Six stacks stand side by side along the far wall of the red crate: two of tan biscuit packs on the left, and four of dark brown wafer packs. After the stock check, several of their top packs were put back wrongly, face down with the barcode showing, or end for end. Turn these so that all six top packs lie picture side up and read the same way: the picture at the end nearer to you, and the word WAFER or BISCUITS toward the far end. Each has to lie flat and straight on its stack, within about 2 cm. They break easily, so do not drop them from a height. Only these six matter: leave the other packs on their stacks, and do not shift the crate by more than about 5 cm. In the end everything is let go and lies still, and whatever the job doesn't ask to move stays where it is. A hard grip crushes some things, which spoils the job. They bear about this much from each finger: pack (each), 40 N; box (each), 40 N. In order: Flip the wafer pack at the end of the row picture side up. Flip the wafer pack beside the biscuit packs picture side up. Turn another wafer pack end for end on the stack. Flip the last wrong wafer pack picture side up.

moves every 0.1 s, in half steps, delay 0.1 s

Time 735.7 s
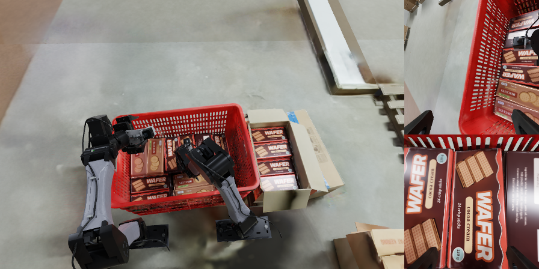C562 R479769360487582556598504517077 L440685356539560570526566429091

R510536489493502493500
R511536488493502493500
R511536488493502493500
R510536489493502493500
R510530489494502494500
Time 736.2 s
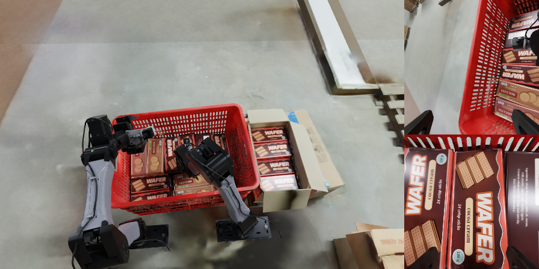C562 R479770360488583555599503517077 L440685356539560570526566429091

R507518493495502496500
R503506498
hold
R505504497
